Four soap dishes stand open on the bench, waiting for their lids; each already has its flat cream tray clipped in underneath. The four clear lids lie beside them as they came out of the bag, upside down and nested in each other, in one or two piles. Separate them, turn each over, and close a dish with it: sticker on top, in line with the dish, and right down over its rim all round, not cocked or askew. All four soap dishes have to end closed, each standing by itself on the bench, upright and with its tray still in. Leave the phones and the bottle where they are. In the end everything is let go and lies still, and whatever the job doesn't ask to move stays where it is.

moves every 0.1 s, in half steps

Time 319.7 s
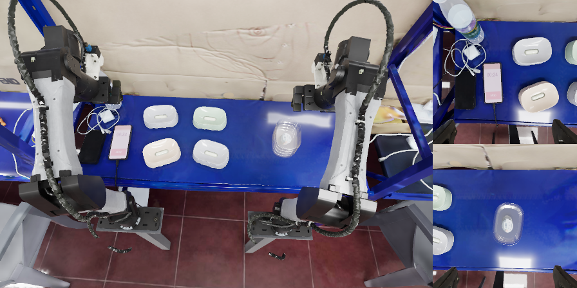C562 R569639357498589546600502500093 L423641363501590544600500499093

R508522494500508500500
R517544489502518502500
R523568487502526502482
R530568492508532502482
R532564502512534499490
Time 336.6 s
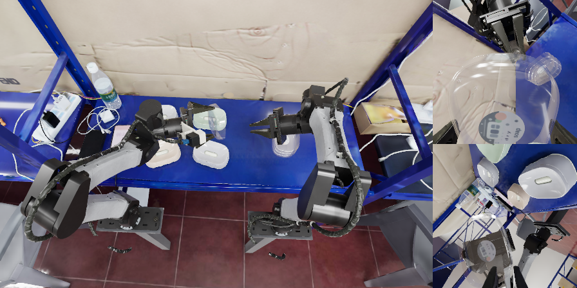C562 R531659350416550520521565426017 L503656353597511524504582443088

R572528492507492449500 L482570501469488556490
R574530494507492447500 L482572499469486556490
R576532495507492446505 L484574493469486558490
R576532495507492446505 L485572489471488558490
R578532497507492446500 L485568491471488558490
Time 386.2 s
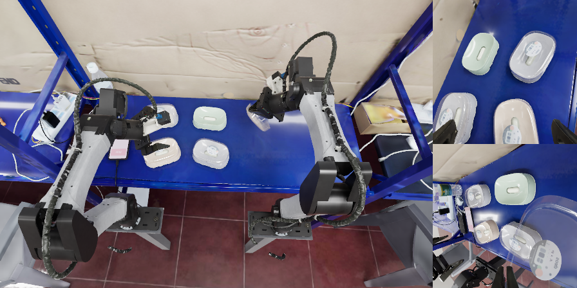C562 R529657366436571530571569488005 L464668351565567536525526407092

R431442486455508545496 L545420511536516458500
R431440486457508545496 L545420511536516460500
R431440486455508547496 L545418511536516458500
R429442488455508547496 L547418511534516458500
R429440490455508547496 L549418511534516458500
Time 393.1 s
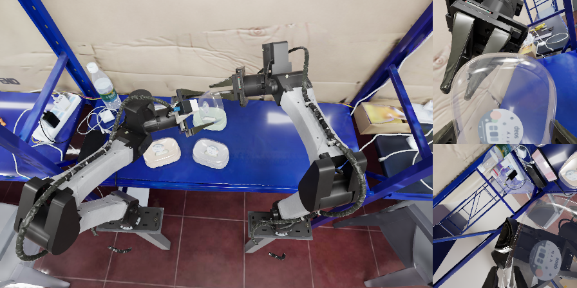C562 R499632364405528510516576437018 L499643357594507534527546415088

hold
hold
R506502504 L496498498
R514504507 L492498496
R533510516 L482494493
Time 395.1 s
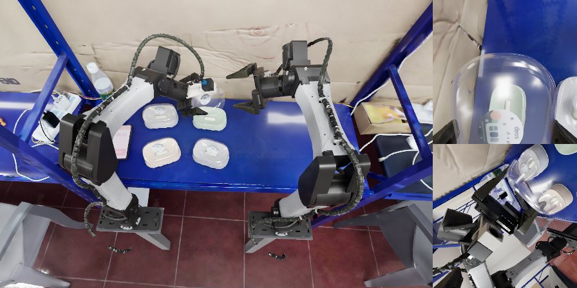C562 R514637367411541520527582450086 L496664380572566522501530405088

R527486490517506487507 L496596530473500558490
R525488490515506489500 L494596526473500558490
R520490493512506491500 L493598522471502560490
R516488493508506494500 L491594513471502558490
R512490493506504496500 L484576499477502545490
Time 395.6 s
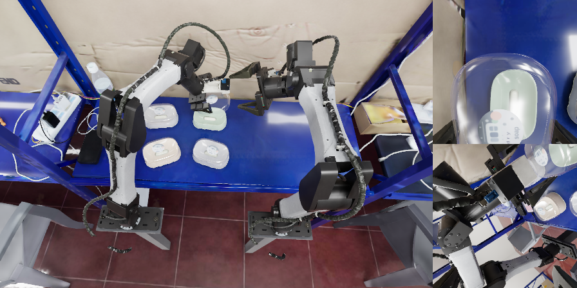C562 R516636366414544525531584456092 L500678391549586512493518402088

R512492493 L477570487476500541490
R510490493 L475560483478500537490
R510490493 L481554491482502533490
R508490494 L485554485482502531490
R506492496 L483546479483502525490
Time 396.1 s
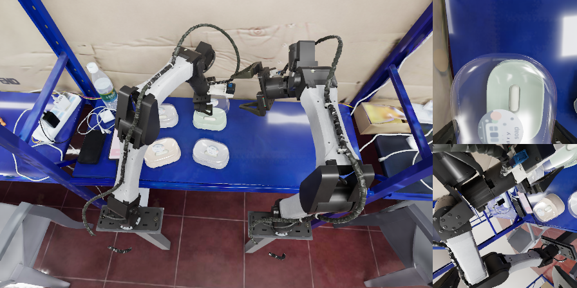C562 R517635365415545526531585457092 L501687394533594506491509401088

R502496498 L481540479485502523490
L481536479485502521490
L483536483485500521490
L485540481485502521490
L485542479483502521490
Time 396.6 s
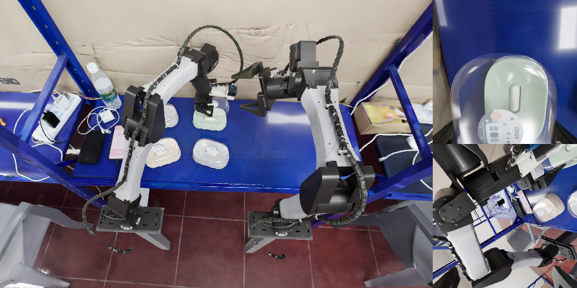C562 R518635365415545527531585457092 L500690394526596503490506401088

L485538477485502519490
L485532477487500517490
L482526475489500515490
L483522477489500513490
L485522479489500511490
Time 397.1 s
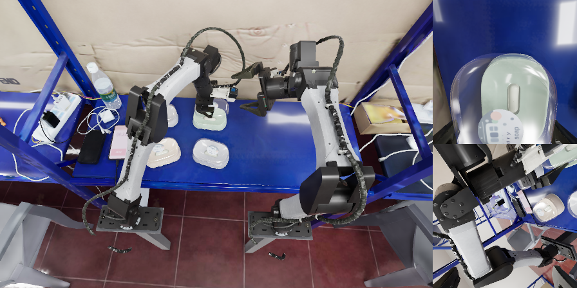C562 R518635365415545527531585457092 L500692394523597502489504401088

L485522477489500511490
L485522479489500511490
L487520481488500509490
L491518485490500507490
L493512490494500504490
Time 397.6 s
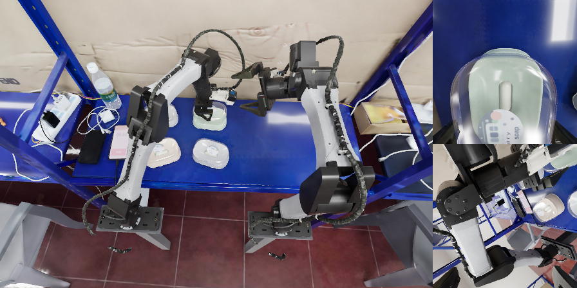C562 R518635365415545527531585457092 L498695392519598497489499401088

L498502496
hold
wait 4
L502502502502502504490
L502506502502502508490
L502508502502502506490
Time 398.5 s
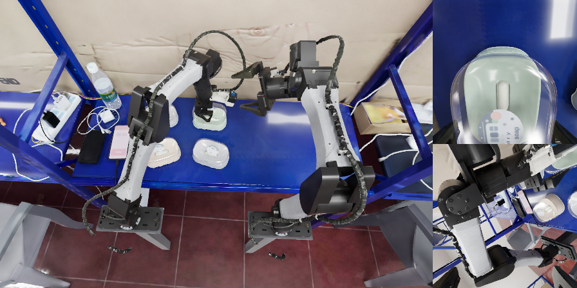C562 R518635365415545527531585457092 L498695391516599497488499401088

L500512504
L498512504
L498514504
L498516504
L498518504
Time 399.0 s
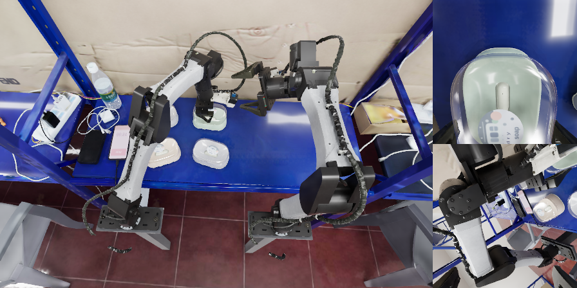C562 R518635365415545527531585457092 L499696391516599497488499401088

L498518504
L498516504
L498516504
L498514504
L498514504
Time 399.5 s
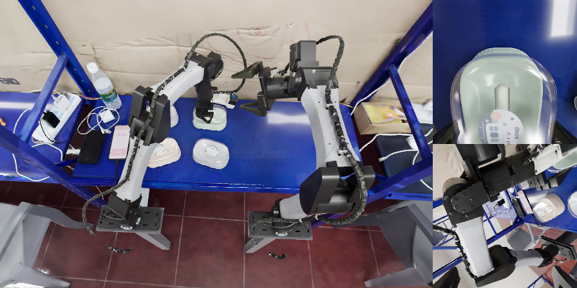C562 R518635365415545527531585457092 L499697391515599497488499401088

L498514504
L498516504
L498516504
L498518504
L498520504
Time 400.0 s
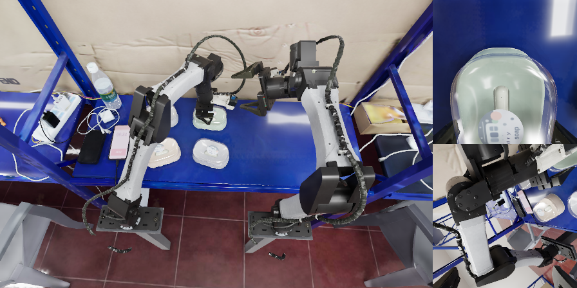C562 R518635365415545527531585457092 L498699391515599497488498401088

L498516506
L500510506
L498508506
L498508504
L498508504
L498508504
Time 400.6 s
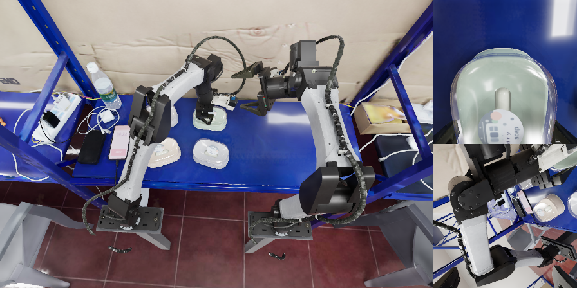C562 R518635365415545527531585457092 L499700391515599497488499401088

L498508504
L498506502
L498506500
L500504500
hold
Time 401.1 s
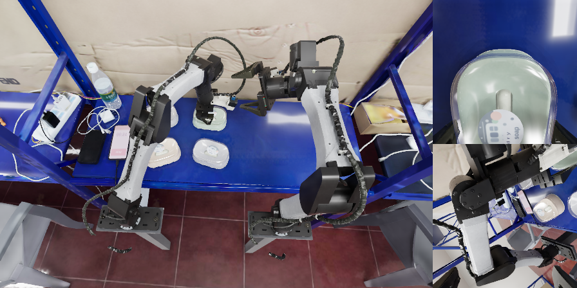C562 R518635365415545527531585457092 L499700391516599498488499401088

hold
L500500500500500502514
L500500500500500500506
L498496502
L500490502
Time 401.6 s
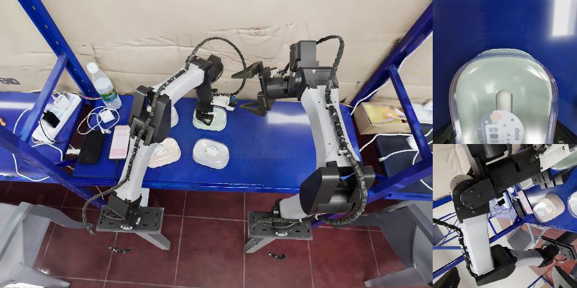C562 R518635365415545527531585457092 L499701391515599497488499401092

L502482502504500498500
L504474500
L502466502506500496500
L502456502508500496500
L502442504512500493500
L504430504514500491500
L504408504515500491500
L504386504519500489500
L504364504521500487500
L502350504523500487500
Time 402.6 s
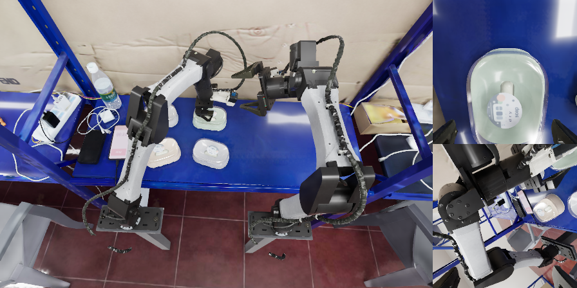C562 R518635365415545527531585457092 L499692392518598502488504401092

L502376500519500489500
L500410496514500491500
L495442490508500496500
L496456494506500496500
L500456496508500496500
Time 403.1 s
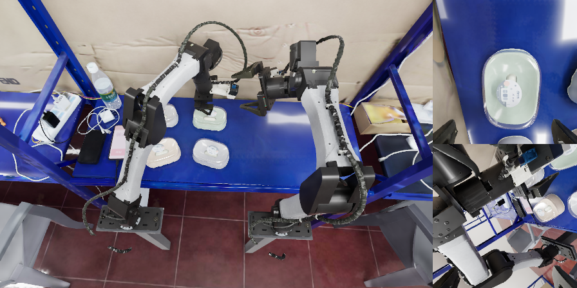C562 R518635365415545527531585457092 L499684392520598506488508401092

L500456498508500496500
L502456500508500494500
L500462502508500494500
L502474502506500496500
L502492500
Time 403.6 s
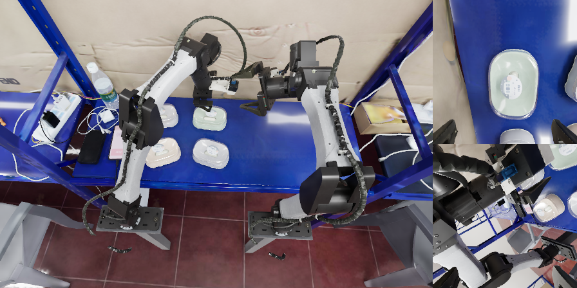C562 R518635365415545527531585457092 L499678392522597510488513402092

L502506500
L502512500
L502512500
L502512500
L500510500
L502512498
L500510498
L500510498
L500510498
L500510498
L500510498
L500510498
L500510498
L500508498
L502506500
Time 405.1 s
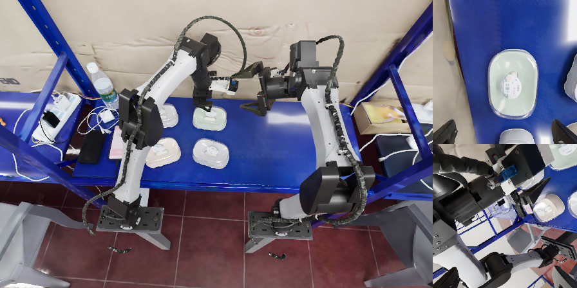C562 R518635365415545527531585457092 L499678392522597510488513402092

L502504500
hold
hold
L502496502
